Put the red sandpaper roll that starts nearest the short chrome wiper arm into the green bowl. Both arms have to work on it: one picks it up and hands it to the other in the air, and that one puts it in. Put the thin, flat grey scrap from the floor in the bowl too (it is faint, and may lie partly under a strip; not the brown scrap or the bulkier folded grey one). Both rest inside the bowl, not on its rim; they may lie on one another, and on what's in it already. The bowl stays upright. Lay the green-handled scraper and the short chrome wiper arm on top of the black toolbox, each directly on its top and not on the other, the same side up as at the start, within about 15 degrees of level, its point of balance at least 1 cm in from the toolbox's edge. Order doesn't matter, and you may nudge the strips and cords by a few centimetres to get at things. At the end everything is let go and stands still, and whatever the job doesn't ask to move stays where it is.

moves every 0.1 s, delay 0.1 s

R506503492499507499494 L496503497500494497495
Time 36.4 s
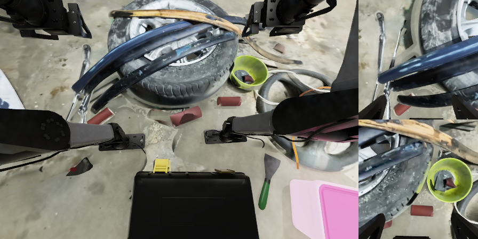C572 R563563347495589545600501509092 L423562336498589546600498508092

R511506485499514499494 L493506495499488495495
R518508476499521498488 L490509492499481492490
R523506470500526497491 L487508491499477490492
R526504468501529496488 L486508490500474489489
R526506469501531496492 L486506489501473489493
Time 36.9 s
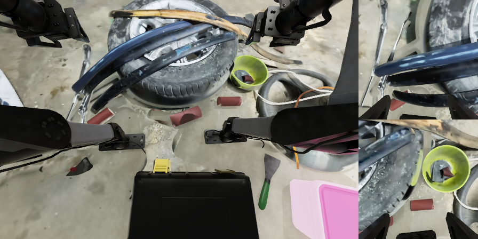C572 R568567339505590542599500489076 L419566334497591542596491527078

R526508469500532496488 L488506489502473489490
R527509468500532496491 L488505489502473489493
R527509467500532495487 L489504490503473489489
R527509466499532495492 L489505490503473489492
R526509465499532494489 L489506491503473489490
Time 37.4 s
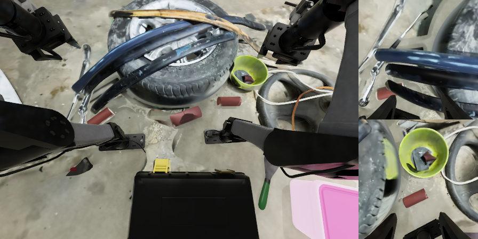C572 R576571329522590537589497455056 L413571330495593537580482557061

R526510464499532495493 L490505491503473489494
R525512461498532495495 L490505491503473489495
R524511460498532494500 L490505491503473489500
R522512460497531494500 L490506490503473489500
R521512459496531494500 L491506491503473489500
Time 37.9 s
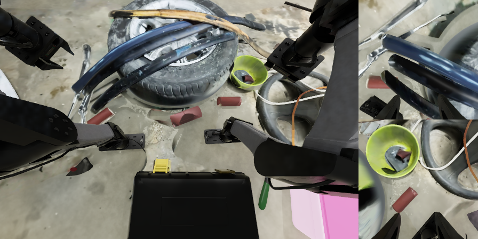C572 R585577317538589524564493423049 L408576326494594533551474582054

R520511458496532494500 L491507491503474489500
R519511458496531494500 L491506491503474490500
R518511458496531494500 L491507491502473490500
R517511457495531494500 L491507491502473489500
R515510457495531493500 L491508491502473489500
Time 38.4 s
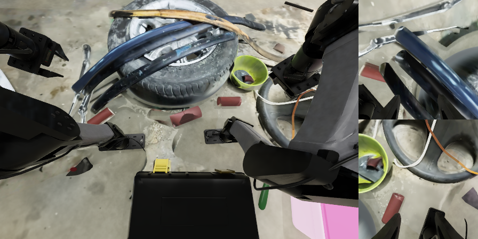C572 R592581307547588508535490407049 L403580322495595531523471593054

R514510457495530493500 L490510490501473489500
R512509457495530493500 L491511491501473488500
R512508458495530493500 L491512492501473488500
R510507459494530493500 L490513492500473488500
R509507459494530493500 L490514492500473487500
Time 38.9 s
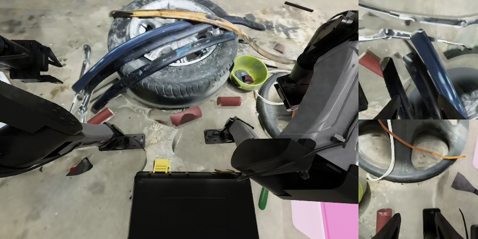C572 R597586295550586488498487401049 L399584318496596529488471595054

R507506459493529493500 L490515492500473487500
R506506459493529493500 L491515492500473487500
R505506460492529493500 L492515492500473487500
R504506461492529493500 L491515492500473487500
R503505462492529493500 L491515491499473487500
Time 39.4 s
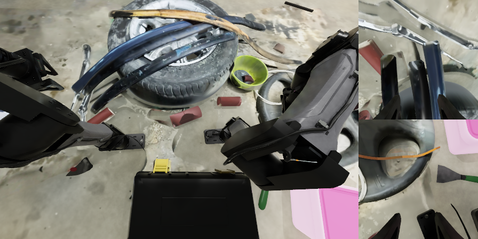C572 R600591282546582466459485410049 L393589314499596527451476584054

R503505463492528493500 L492515491499473487500
R503505463492528493500 L492516492499473487500
R503504464492528492500 L493516491500473487500
R502504465491528492500 L493517492500473487500
R502504466491527493500 L493518492500473487500
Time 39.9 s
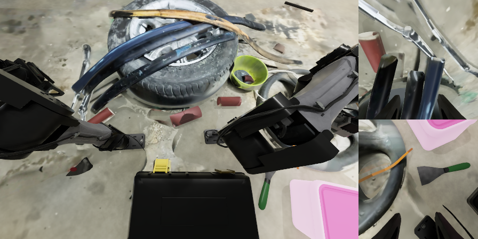C572 R601594271535578449431485429049 L389594310502597526427484566054

R501504466491527493500 L493519493499473487500
R500504466491527493500 L493520493499473486500
R499504466491527493500 L493522494499472486500
R498504466491527493500 L494524494500472486500
R497504467491526493500 L495532498500472486500
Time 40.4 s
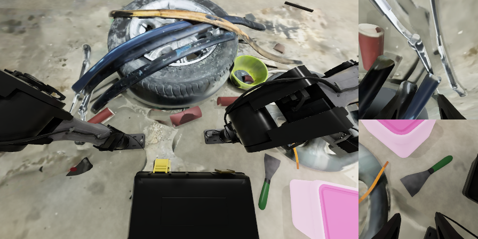C572 R602599260518574436409487460049 L384602308506597526408495540054

R497504467490526494500 L495539501500472487500
R497501476491518496500 L497531503500479490500
R496502476491517497500 L498532508501485493500
R495502475491518496500 L498533513501490495500
R494502476492517498500 L501530512501493495500
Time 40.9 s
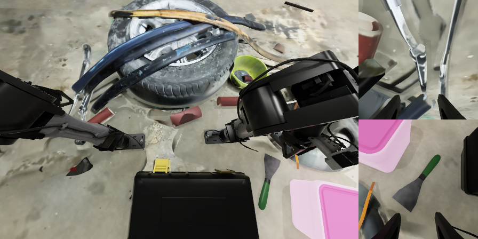C572 R603602252504571430401492487049 L382615308508596526402504518054

R493504473492519498500 L502520508501495496500
R493506471491521498500 L503507506501497498500
R493511466491524497500 L504502504501498497500
R494514465491525497500 L507502503500499496500
R494518464491523496500 L508502502500499496500
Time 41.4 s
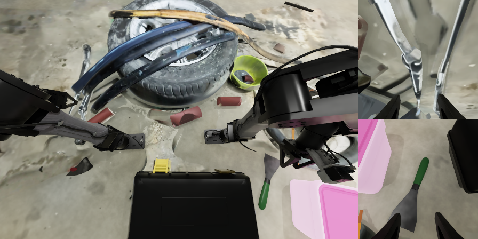C572 R603608242485569429402497517049 L380619310507596527401504514054

R494519467491520497500 L509502502500499496500
R495518471492516498500 L508502501500500496500
R496512479493510499500 L507502500500500496500
R494510483493506501500 L506502499499500497500
R493509487494503502500 L505501498
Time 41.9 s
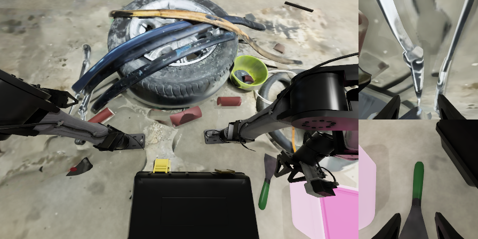C572 R603617232475568431407504538049 L381620311509596528401505513054

R491509488495502504500 L505501498
R491508489495501505500 L504501497
R491506490496500506500 L503501498
R491505491496499506500 L502501498
R491504492496499507500
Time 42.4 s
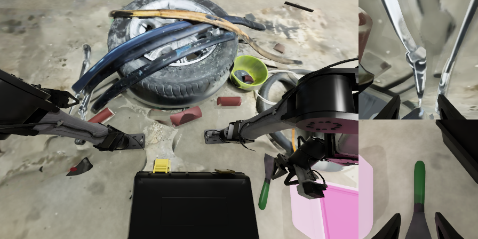C572 R602621229475568431409507541049 L382620310510596527401507513054

R490504492496499507500
R490503493496499508500
R490500494497499508500
R490498495497499508500
R490497496497499508500
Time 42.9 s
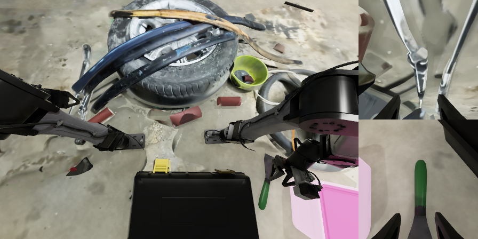C572 R603624228475568431409508541049 L382620310511596527401507513054

R489496497497499508500
R489496497497499508500
R489496497497499508500
R489497498498499508500
R491498499499500507500
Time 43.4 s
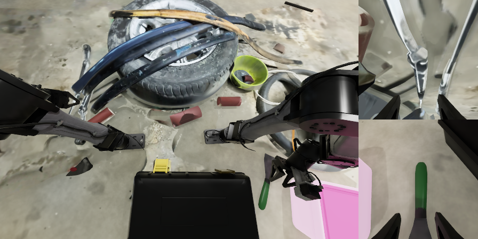C572 R602623227473565429409506540049 L382620310511596527401507513054

R492499500500500505500
R495499501500500503500
R497499501
hold
hold
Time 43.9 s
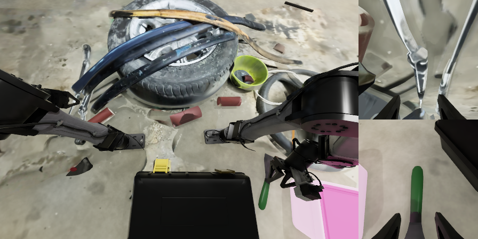C572 R600623227471564429409503540049 L382620310511596527401507513054

hold
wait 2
R502506495499497497500 L501510504
R502512490498495495500 L502519508501500499500
R505516485497493492500 L501526512
R513514480496491488500 L496528515
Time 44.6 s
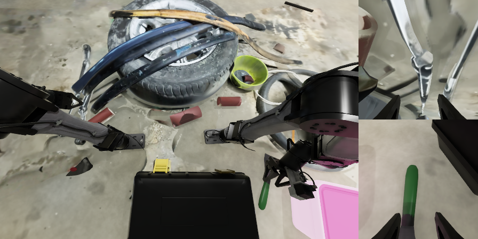C572 R595628226471564429407500537049 L385626310515596525402512514054

R519507483496492488500 L492517515503498503500
R522501487496494489500 L490508512504498504500
R523497491497496490500 L489501510504498504500
R518497493498497491500 L492500509504498503500
R514500494498498493500 L494503508503498502500
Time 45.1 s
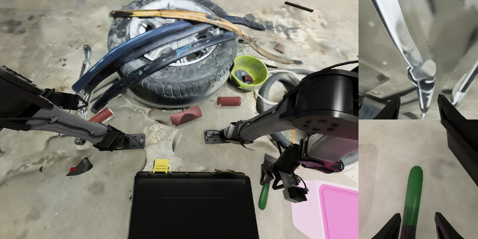C572 R597630223478563426405504532049 L384630312514596526402510514054

R511503494499499493500 L495505508503499501500
R508506495499500494500 L496508509503499501500
R506509495500500495500 L496509510503499502500
R506511495500499496500 L496510511503499502500
R505512495501499496500 L495510512503499502500
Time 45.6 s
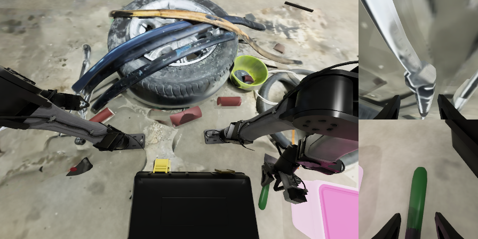C572 R597631222479563425406507532049 L385633313514596525402511514054

R505513495501499496500 L494510512503499502500
R507513495501499496500 L494510512503499502500
R507514495501499496500 L494510512503498502500
R507514496501499496500 L494511512503498502500
R507511497501499496500 L495508510503498502500
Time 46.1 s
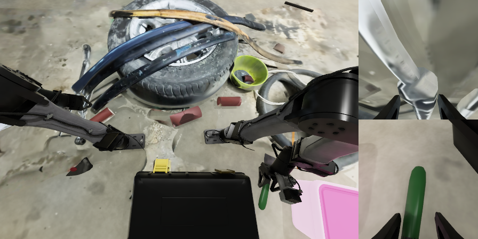C572 R597634220479562424406507532049 L385636314515596525402511514054

R507508498502499496500 L496508509503499502500
R507506499502499496460 L496508509503500502460
R506506500502500496460 L496508509503500502460
R505506501503499498471 L499507507502500501465
R503507501503500498474 L499507506502501501470
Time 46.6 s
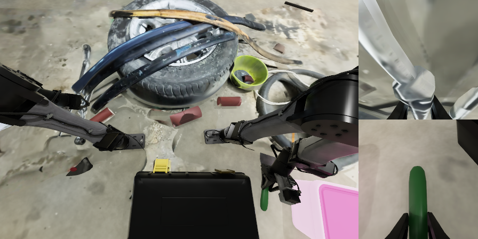C572 R598635219481562424406510532027 L384636315513596527401510512031

R503506501503500498474 L499507506502501501469
R503506501503500498474 L499507506502501501469
R503493501503500498490 L499501503
R503479501503500498490 L498494500
R503467502 L498491488499501501490
R503457501 L497488476497502502490
R504464499 L497487462493502502490
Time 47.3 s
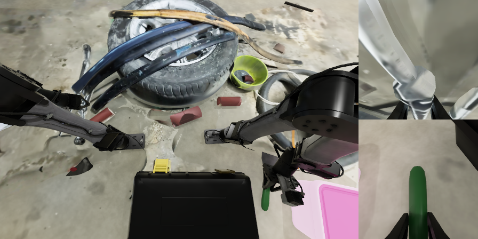C572 R598628220482565426406510531027 L384636313514596526401511513031

R501477499 L496487452489502503490
R499488500 L496488454488503504490
R501490499 L497490453482504505490
R504489497497500498490 L498492451475504506490
R505488496496501497490 L498493447469505506490
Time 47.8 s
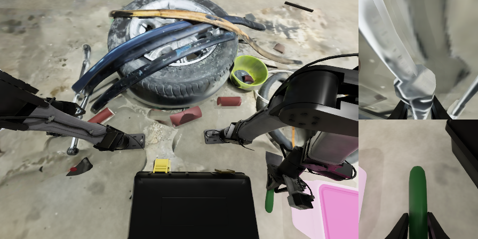C572 R597626221480566427405506531027 L383635302513598517401511513031

R505488496496501497490 L497492443466504507490
R505490496497501497490 L496491441464505507490
R502493497497501498490 L494490440463504508490
R500496498 L494490438461504508490
R499498499 L495490438460504507490
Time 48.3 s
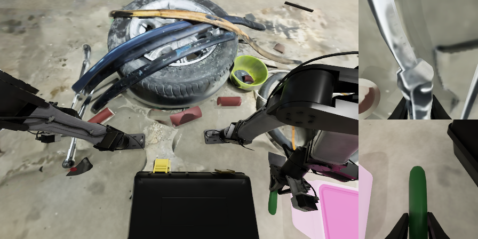C572 R599624220482565426406510531027 L381635288508599487401509513030

R499499499 L497490437459504506490
R499499499 L498490436458504506490
L498489437458504505490
L497487440460504506490
L495485450465504506490
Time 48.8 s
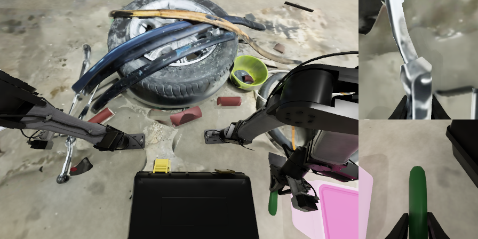C572 R598623219481564425406510532027 L382636271503588453401510513029

L495483455472503505490
L493481461477503505490
L493480465481503504490
L493480467483503504490
L493480470484503504490
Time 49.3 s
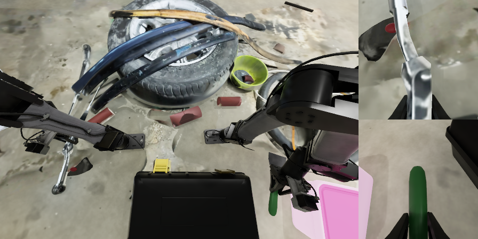C572 R598623219481564425406510532027 L382636265502582442401511512029

L493479472485504504490
L492478473486504504490
L491478473486504504490
L491478475487504505490
L491479479488504505490
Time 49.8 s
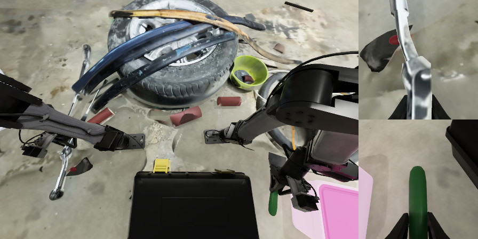C572 R598623219481564425406510532027 L382635261503579439402513512029

L491479482489504505490
L491480484489504505490
L491480484490503505490
L491480484490503505490
L492482485490503505490
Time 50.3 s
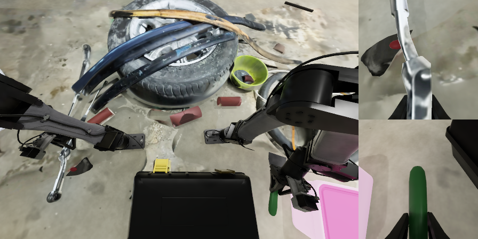C572 R598623219481564425406510532027 L381633259501578438401511513029

L494486488491503503490
L497490491493502502490
L499493492494501501490
L499494494495501500490
L500496495496501500490
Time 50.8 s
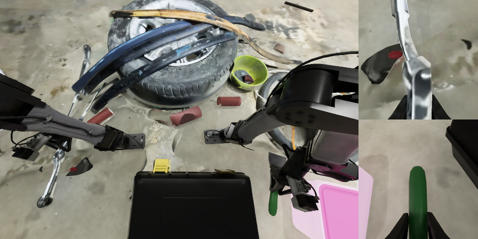C572 R598623219481564425406510532027 L380631257497574433401509514029

L501498498
hold
hold
L501501501
L501502501
